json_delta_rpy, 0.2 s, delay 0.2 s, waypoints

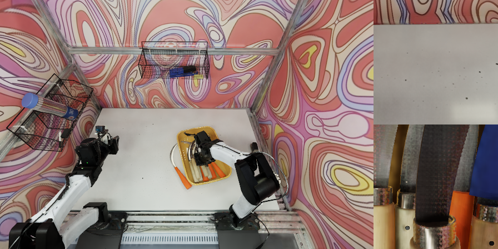R 284 -154 53, 22 13 -97, 28 -96 -7, 20. L 337 304 200, 93 -2 -36, -2 -100 0, 50. Camera -139 -72 883, 64 0 -77, 0 -100 0

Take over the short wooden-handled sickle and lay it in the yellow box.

{"right": {"position": {"x": -0.1, "y": 0.8, "z": -0.4}, "rotation": {"roll": 0.0, "pitch": 0.3, "yaw": 0.0}, "grip": 0.35}, "left": {"position": {"x": -0.6, "y": 0.5, "z": -0.3}, "rotation": {"roll": 0.1, "pitch": -0.1, "yaw": 0.0}}}
